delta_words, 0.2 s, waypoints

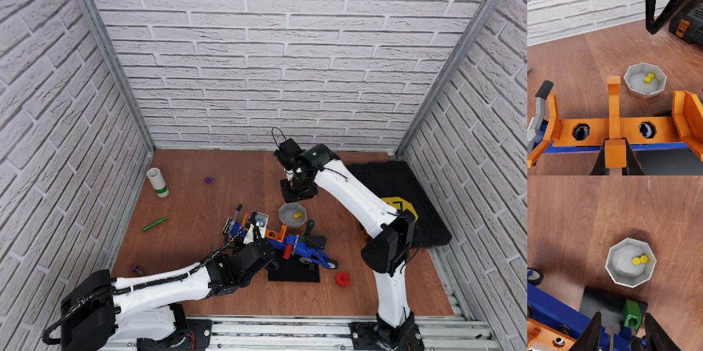R 110 699 474, -6 97 24, 97 0 24, 39. L -1 735 358, 24 50 83, 95 7 -31, 9. Camera 891, 1 78 63, 100 -2 0

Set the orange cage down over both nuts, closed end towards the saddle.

R right 0 close 1 L left 2 down 3 away 1 tipright 1 close 9
